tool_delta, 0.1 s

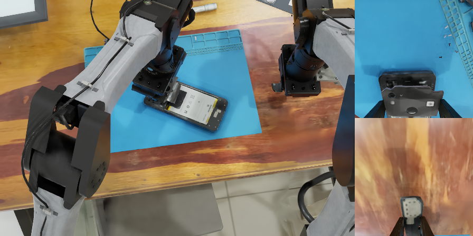R 220 807 372, -1 100 6, 1 6 -100, 20. L -47 797 373, 1 100 3, 40 -3 92, 65. Camera 838, -2 94 35, 100 2 0

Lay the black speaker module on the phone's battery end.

R499493466511500500488 L499496517505499500489
